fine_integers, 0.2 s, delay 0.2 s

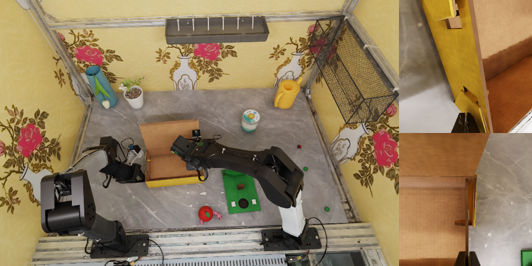R 299 8 74, 44 -3 -90, 6 -100 6, 2. L 235 238 56, 1 -55 -83, -20 -82 54, 0. Camera -122 11 919, 55 0 -84, -3 -100 -2
29883,836,7379,30186,1130,6906,248,23499,23830,5607,25465,-2476,916,0

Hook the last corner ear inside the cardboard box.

29152,1407,7017,30556,1159,6502,0,23925,23431,5901,25182,-2549,1102,0
